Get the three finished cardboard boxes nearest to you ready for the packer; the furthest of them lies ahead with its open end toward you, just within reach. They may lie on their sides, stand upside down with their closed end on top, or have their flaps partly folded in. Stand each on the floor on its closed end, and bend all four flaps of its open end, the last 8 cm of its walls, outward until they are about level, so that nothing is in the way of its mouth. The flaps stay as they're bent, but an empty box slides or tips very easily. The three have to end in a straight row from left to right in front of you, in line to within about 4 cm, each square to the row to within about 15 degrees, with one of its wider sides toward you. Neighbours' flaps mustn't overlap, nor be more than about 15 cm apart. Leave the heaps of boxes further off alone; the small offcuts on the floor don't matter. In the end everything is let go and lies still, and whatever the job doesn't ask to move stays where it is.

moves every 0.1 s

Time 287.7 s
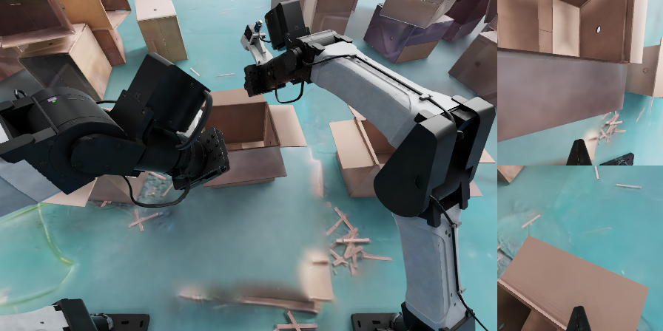C555 R496586375446564554580518557000 L490582307545581538585448511000

R498505500
R498505500
R499505500
R499505500
R499505500
R499505500
R499505500
R500504501
R499504501
R500503501
R499502501
R500502501
R499502501
R499502501
R508493493499502499514 L500500492501498496500
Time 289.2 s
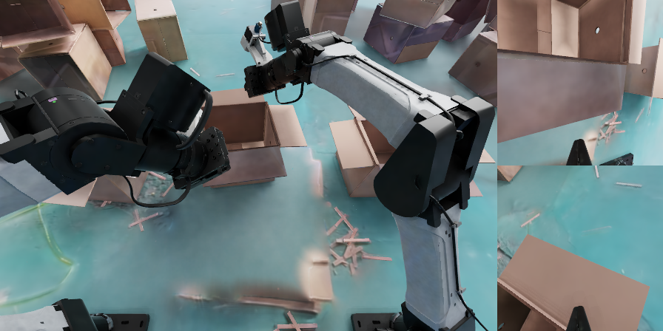C555 R496586375446565554580518557002 L491582307545581538584448511000

R517483485499504498506 L501499485503495492500
R524474477499506497500 L501497479505493488500
R530461470501507498513 L504490484507491484514
R534452467504508499518 L506488491508489483507
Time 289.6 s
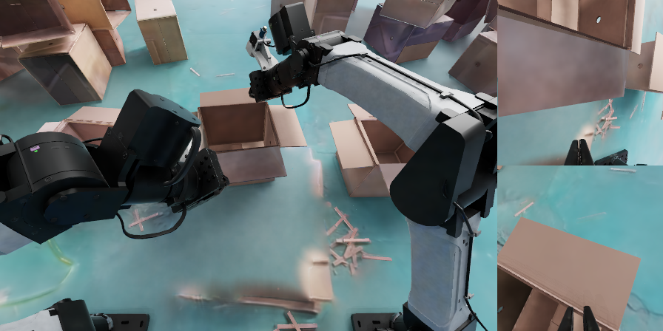C555 R502586368451569553583516554016 L490584299550575542579440513006

R537456466504508499510 L507491496508488482500
R528469478503506499500 L507492500506491487500
R528477480502506499530 L506492502506491487514
R530484476500506499530 L506490504507490485514
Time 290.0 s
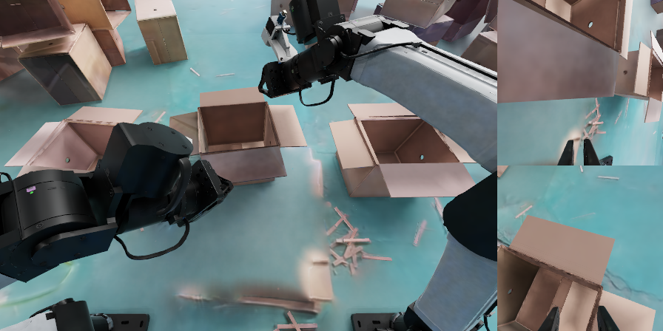C555 R510578361455568557585514550042 L491585297555567550570431516014

R536486468499506498516 L505494501508489484508
R528478476501505499500 L504492502506492487500
R528473476503505500528 L505489505507491486519
R529477473502505499528 L505489507508490484519
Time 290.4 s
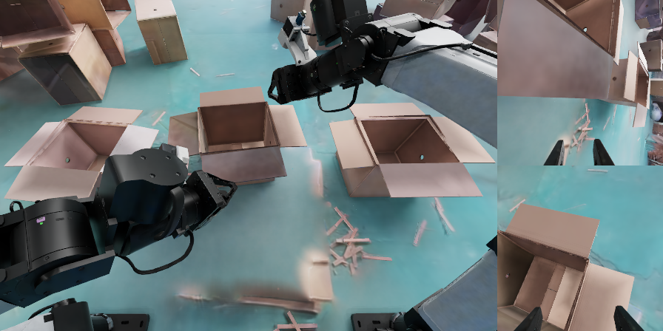C555 R519575354459569559588513547070 L492586296557558558561423517032

R535483466500506498515 L503494505508490483510
R527484475501505499500 L502492505506492486500
R527482474501505498517 L502489507507491485517
R529484472500505498517 L502487507508491484517
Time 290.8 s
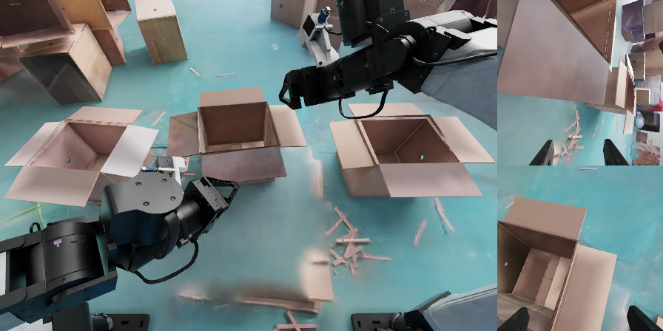C555 R526571347462569561590511543089 L492588296559549565551416517049

R535486465499506497509 L500493506508490483509
R528487472500505498500 L500491506506492486500
R528485471500505498500 L499489507507492485507
R529487470500505497500 L498487508508491483507
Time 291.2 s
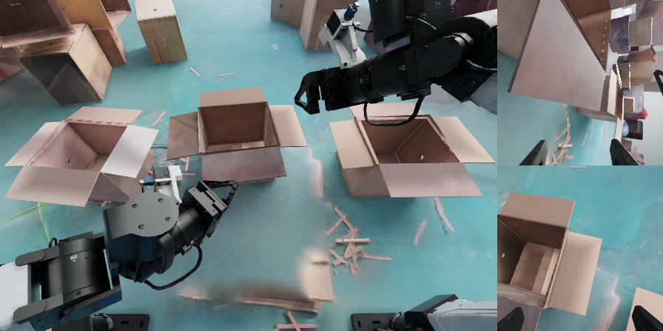C555 R535567339466570563592509538093 L491590297558539571541410516058

R535489465498505496500 L495493507508491482500
R527490472499504497500 L497491506507493485500
R525488473499504497500 L497488507507493485500
R523491474499503497500 L498487507507493485500
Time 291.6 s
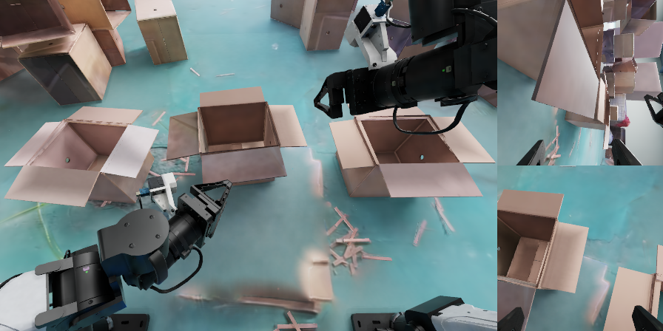C555 R542564332470570565594508534093 L488591298557528577528405513059

R524494473498503497500 L496493506506493487500
R523493474498503497500 L496496505505494489500
R519492477499503497500 L497494504504495490500
R515495481498502497500 L499493504504496491500
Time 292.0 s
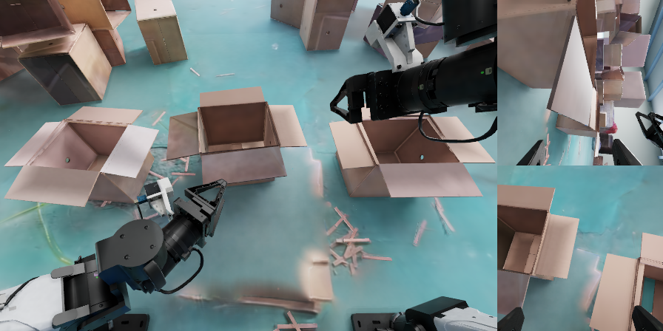C555 R548562327474571565595507531093 L486591299555520581520403510059

R511497486 L498495504504496490500
R508497489 L497499504504496491500
R506496491 L495500504504495490500
R505495492 L495497504505495489500
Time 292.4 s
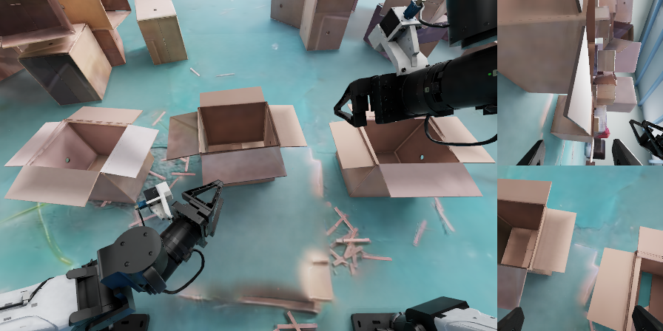C555 R549562326475573564595506531093 L485594300552514584513401508059

R505494493 L495495505505495489500
R505494493 L496494504505496489500
R504494494 L498491503504497491500
R502495496 L499491502503498493500
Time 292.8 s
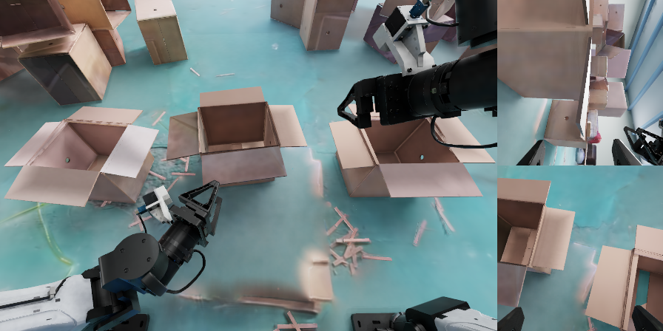C555 R550561324475572564595505530093 L483594301550508586506400506059

R501497499 L500491502502499495500
L501495501501500497500
R500498501 L501498500
R499498501
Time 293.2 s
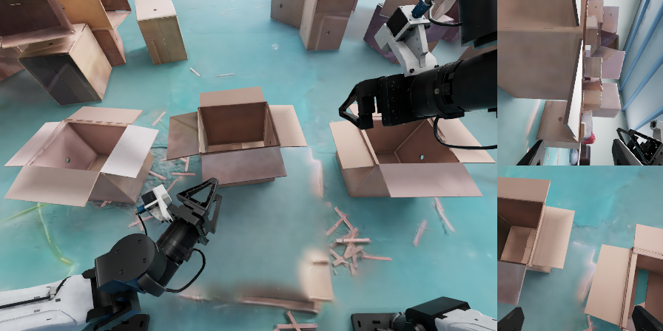C555 R551561324476573564595505530093 L483592301549505587503400504059

R499498501
hold
hold
hold
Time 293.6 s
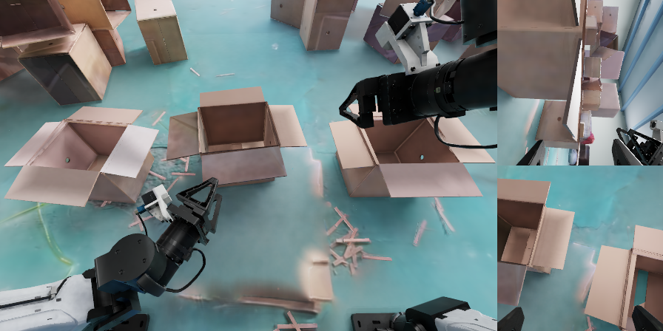C555 R551561324476572565595505530093 L483592301549505587503400504059

hold
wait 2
L509501513
L517501526
L519498527
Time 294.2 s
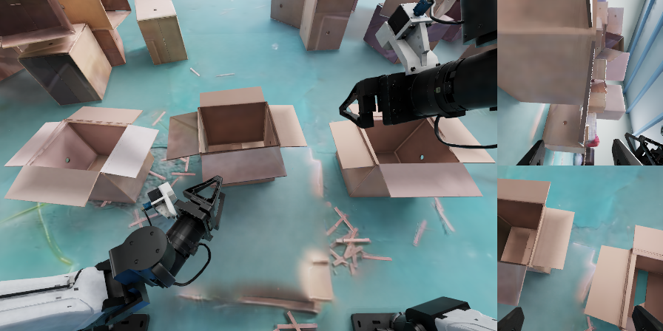C555 R551561324476572565595505530093 L485596305548509587506400506059

L521491528502501497485
L521489527503502496485
L516492521502502497460
L510492511502503498460
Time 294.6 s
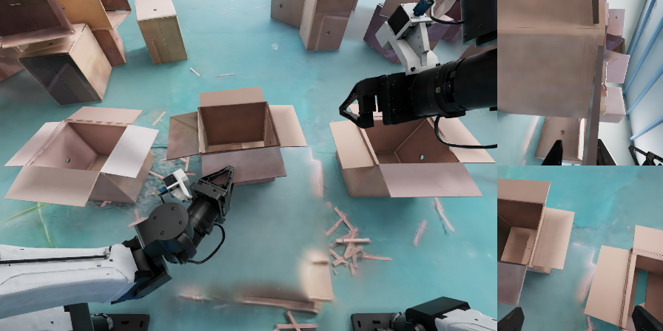C555 R551561324476572565595505530093 L490596313548508588505400506019

L505491502502503498470
L504491501502502498492
L503501501
L502501501
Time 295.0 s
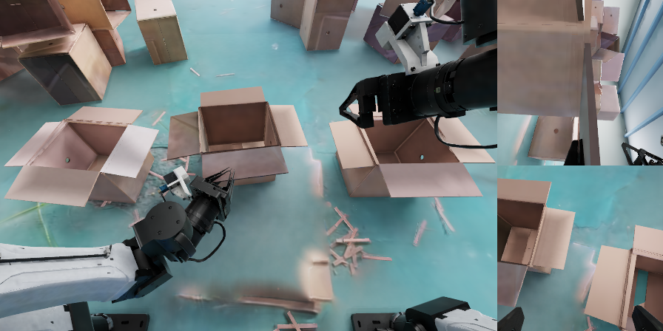C555 R551561324476572565595505530093 L491593313549504587502400504003

L502501501
L502501501
L502501501
L502493498
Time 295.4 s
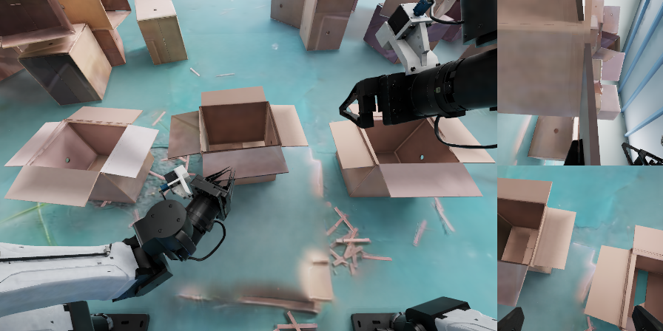C555 R551561324476572565595505530093 L491593314549505587502400504003

L501486495500502501498
L499485484500508501498
L498486474501513500498
L497495471502511499498
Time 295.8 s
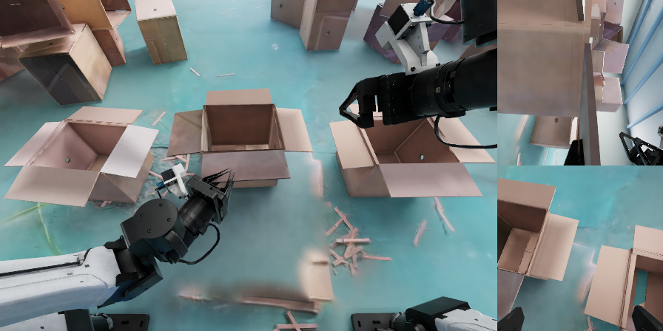C555 R551561324476572565595505530093 L491590310556507583504400506003

L497505473502508499498
L498508481502503499498
L499505484503502498498
L500503488502501498528
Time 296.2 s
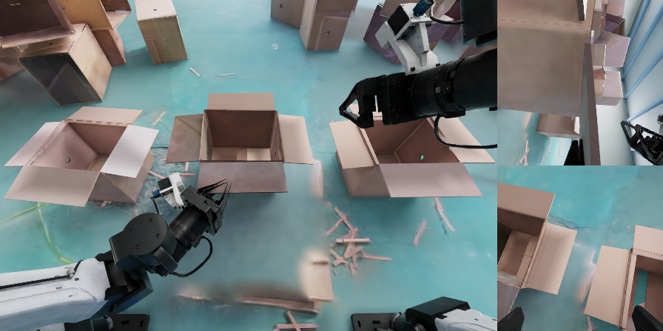C555 R551561324476572565595505530093 L490593305559507581504400505007

L500502491502501499528
L500500494502501499519
L498498497
L498498497
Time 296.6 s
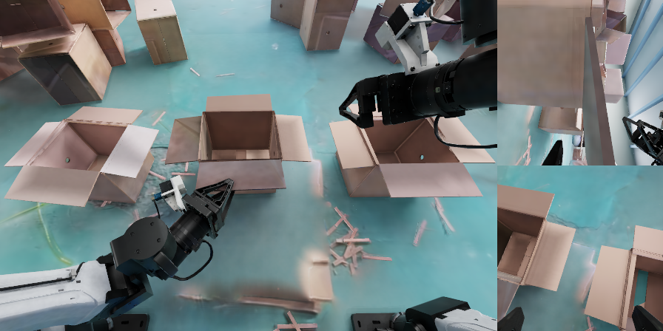C555 R551561324476572565595505530093 L490593303560507580505400506029

L497498498
L497496497502499499526
L496494496501499499526
L492493489501499499518
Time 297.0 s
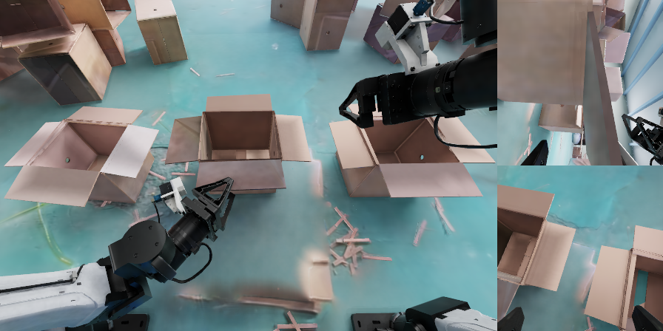C555 R551561324476572565595505530093 L490593302561506579504400504055

L485492484501499499505
L478493476
L473495472499497501500
L476500477499497502500
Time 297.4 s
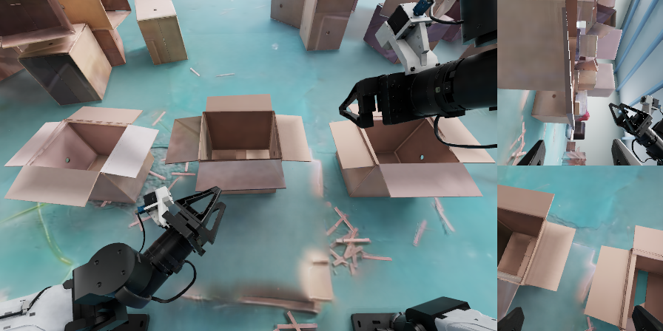C555 R551561324476572565595505530093 L485588293563500577499400501059

L477499487496494508500
L477500495494492514500
L473489497493492519507
L471480498492491521507
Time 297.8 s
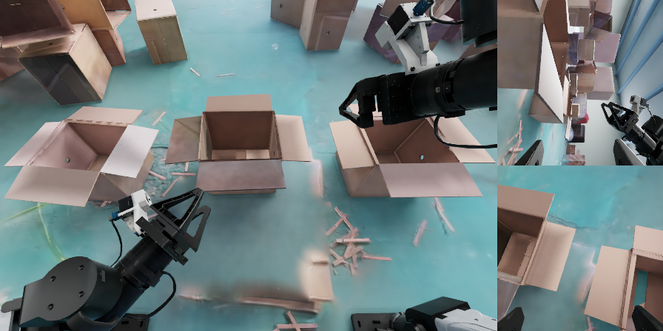C555 R551561324476572565595505530093 L479579289560503580502400502064

L465480501490491527522
L461484502488490532519
L458491506487490535520
L455493509488489536511
